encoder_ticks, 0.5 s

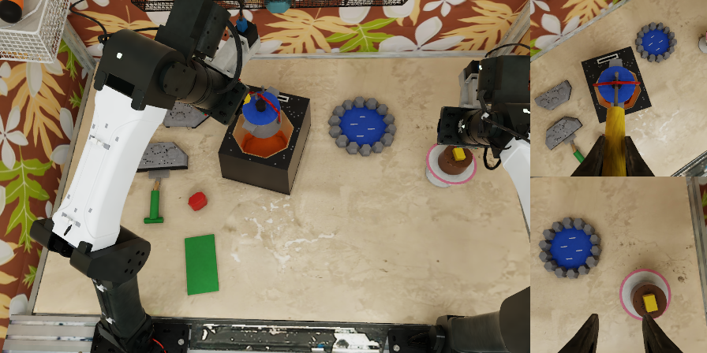R joints -3 90 83 -52 0 3, 396 -322 206, 50 -4 -86, -9 -100 0, 41. L joints -29 115 146 -90 1 6, 380 92 332, 42 -27 -87, -57 -82 -2, 20. Camera 3 0 866, 40 6 -91, 3 -100 -5
2017,3071,2990,1457,2053,2078,41,1720,3353,3704,1018,2061,2112,20

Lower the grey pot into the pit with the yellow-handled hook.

2017,3071,2990,1457,2053,2078,42,1720,3353,3695,1025,2061,2112,0
